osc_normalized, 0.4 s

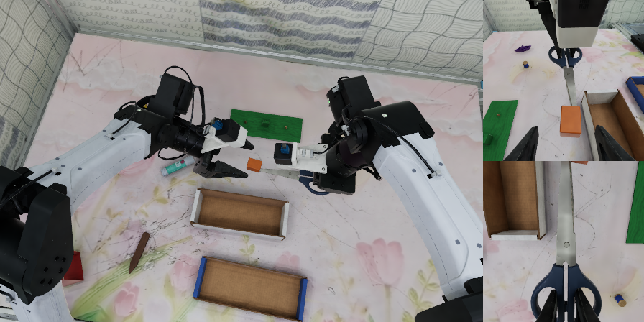R 382 -114 126, -1 20 -98, 100 1 -1, 18. L 394 38 128, -7 -92 -38, -100 7 1, 59. Camera 150 12 767, 35 4 -94, 15 -99 1

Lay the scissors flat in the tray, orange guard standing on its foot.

[0.000, 0.000, 0.000, 0.000, 0.000, 0.000, 0.74, 0.002, -0.064, -0.017, 0.011, 0.015, -0.055, 0.04]
